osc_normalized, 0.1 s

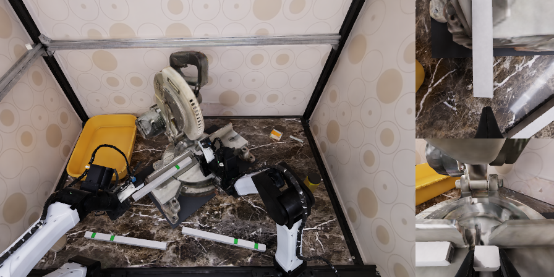R 433 -35 105, 73 60 -33, 63 -78 -1, 25. L 229 221 113, 38 -24 -90, -76 -63 -15, 0. Camera -129 -65 882, 64 0 -77, -1 -100 -1

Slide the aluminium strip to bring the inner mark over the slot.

[-0.041, -0.035, 0.022, -0.001, 0.004, -0.005, 0.60, 0.000, 0.000, 0.000, 0.000, 0.000, 0.000, 1.00]
